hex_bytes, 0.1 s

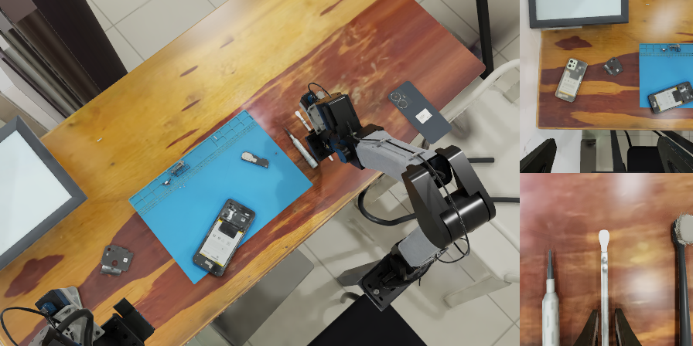R 138 1076 382, -25 89 39, 83 -1 55, 17. L -244 764 -45, -33 87 36, 75 1 66, 92. Camera 1090, 0 97 26, 100 0 0

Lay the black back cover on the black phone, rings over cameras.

88E8087447F389B7FCD00800800800800800800000
